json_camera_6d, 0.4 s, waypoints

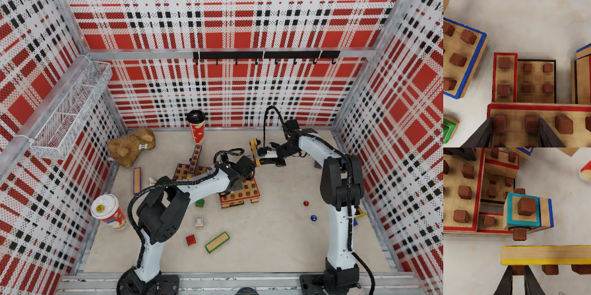R 179 62 993, -67 41 62, -19 -90 39, 13. L 18 150 943, -9 17 98, 98 -15 12, 45. Camera 899, -1 -64 -77
{"right": {"position": [0.179, 0.062, 0.993], "rotation": [-0.721, -0.145, -0.678, -0.190, -0.899, 0.394], "gripper": 0.013}, "left": {"position": [0.018, 0.150, 0.943], "rotation": [-0.162, -0.975, 0.149, 0.982, -0.146, 0.117], "gripper": 0.045}}

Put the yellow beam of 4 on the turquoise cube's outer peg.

{"right": {"position": [0.179, 0.060, 0.989], "rotation": [-0.719, -0.147, -0.679, -0.185, -0.901, 0.392], "gripper": 0.000}, "left": {"position": [0.016, 0.167, 0.950], "rotation": [-0.140, -0.970, 0.197, 0.985, -0.116, 0.129], "gripper": 0.031}}
